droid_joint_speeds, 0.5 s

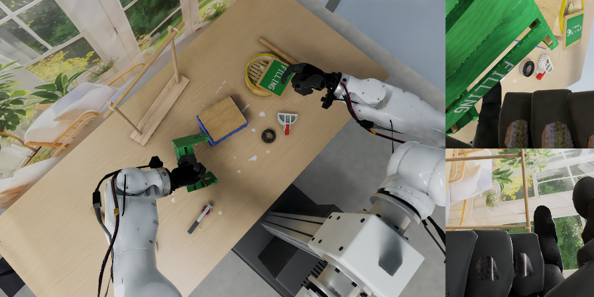R joints -140 -41 115 -122 54 -10 8, 365 -267 356, 28 76 58, -90 -1 44, 26, tips -6 -134 177, 0 -180 182, 3 -140 115, 13 -136 104, 23 -130 90. L joints -18 -60 54 -76 92 10 73, 442 97 222, 37 -18 -91, -56 -83 -7, 44, tips -37 123 185, -33 189 186, -9 137 114, 2 136 103, 13 133 91. Camera 287 129 1130, 12 -16 -98, -75 -66 1

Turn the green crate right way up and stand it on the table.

[0.30, 0.19, -0.19, 0.21, -0.16, -0.29, 0.21, 0.69, 0.000, 0.000, 0.000, 0.000, 0.000, 0.000, 0.000, 0.000, 0.000, 0.000, 0.000, 0.000, 0.000, 0.000, 0.000, 0.27, 0.25, -0.15, 0.10, -0.41, 0.10, 0.19, 0.73, 0.000, 0.000, 0.000, 0.000, 0.000, 0.000, 0.000, 0.000, 0.000, 0.000, 0.000, 0.000, 0.000, 0.000, 0.000]
